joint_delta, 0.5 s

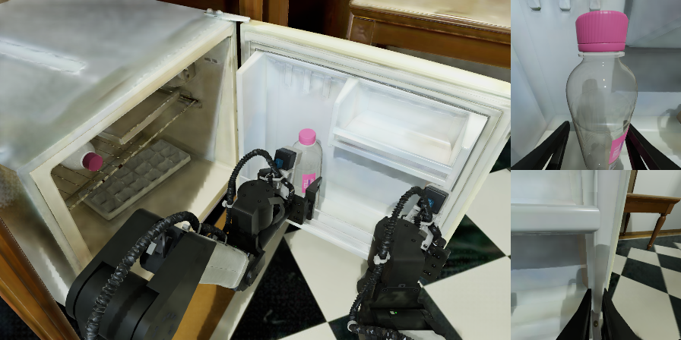R joints 8 61 27 25 40 4, 340 -227 249, 84 -53 -11, -53 -85 2, 14. L joints -21 99 42 57 4 -2, 452 -15 215, 91 -41 -2, -41 -91 3, 71. Camera -99 -4 744, 72 11 -69, 14 -99 0

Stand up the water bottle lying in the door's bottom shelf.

R500500500500500500486 L501437558320496523501
